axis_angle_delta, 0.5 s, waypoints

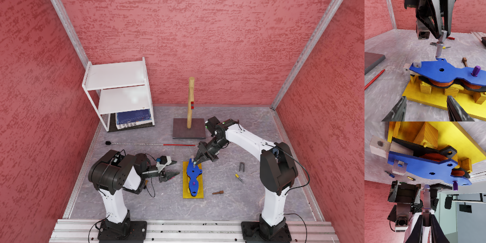R 258 -11 143, -37 66 -65, -83 -55 -9, 11. L 260 86 80, 26 -95 -18, -97 -26 0, 54. Camera -116 57 901, 63 0 -77, 1 -100 1

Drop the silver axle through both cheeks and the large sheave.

right position: -0.5 0.5 -1.1; rotation: -0.28 0.81 -0.51 6.1; gripper: 0.0
left position: 0.0 0.0 -0.1; rotation: -0.53 0.16 0.83 0.4; gripper: 5.3
